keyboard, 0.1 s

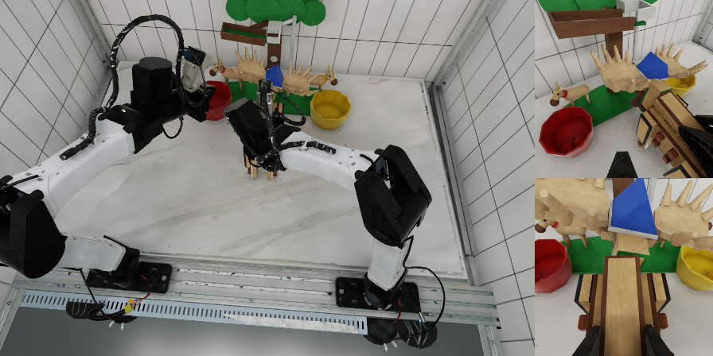R -1 661 544, 8 49 87, 100 0 -9, 31. L -128 578 552, 52 42 74, 82 -1 -57, 0. Camera 847, 1 88 48, 100 -1 0

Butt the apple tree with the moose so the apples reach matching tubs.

R> x31
